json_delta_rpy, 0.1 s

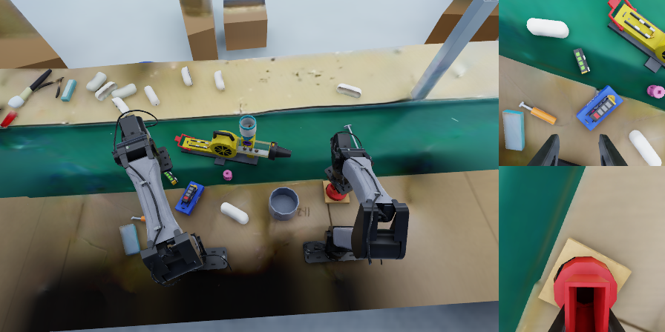R 209 -281 71, 11 -25 -96, -92 -40 0, 26. L 235 317 231, 35 12 -93, 33 -94 0, 36. Camera -193 49 982, 48 -1 -88, -6 -100 -2

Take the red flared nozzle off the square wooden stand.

{"right": {"position": {"x": 0.3, "y": 0.3, "z": 6.9}, "rotation": {"roll": -0.2, "pitch": 0.3, "yaw": 0.8}, "grip": 0.00}, "left": {"grip": 0.40}}
